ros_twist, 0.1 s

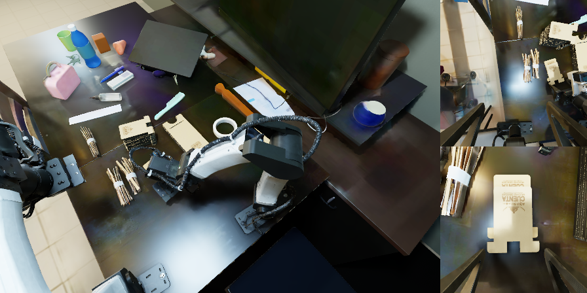R 249 -13 25, 46 11 -88, 26 -97 2, 94. L 265 231 265, 42 -3 -91, -2 -100 2, 94. Camera -111 23 767, 45 -29 -85, -53 -85 1

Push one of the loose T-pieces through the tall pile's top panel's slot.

right_twist: {linear: {x: 0.008, y: -0.195, z: 0.129}, angular: {x: 0.02, y: 0.22, z: -0.17}}
right_gripper: {position: 0.094}
left_twist: {linear: {x: -0.004, y: -0.126, z: -0.102}, angular: {x: 0.01, y: -0.02, z: 0.10}}
left_gripper: {position: 0.094}
